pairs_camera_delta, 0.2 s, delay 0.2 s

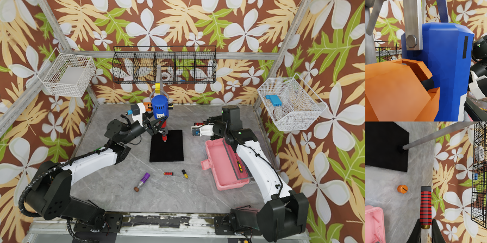R 104 13 788, -47 -16 87, -7 -97 -21, 13. L -88 -36 703, 83 -55 9, 50 67 -54, 62. Camera 871, 0 -64 -77

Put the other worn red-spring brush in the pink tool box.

R: position x=+72 y=+93 z=+71 rotation rx=-29.3 ry=+22.7 rz=-0.2 grip=-3 | L: position x=-1 y=-1 z=+1 rotation rx=+0.1 ry=-0.1 rz=-0.1 grip=-12
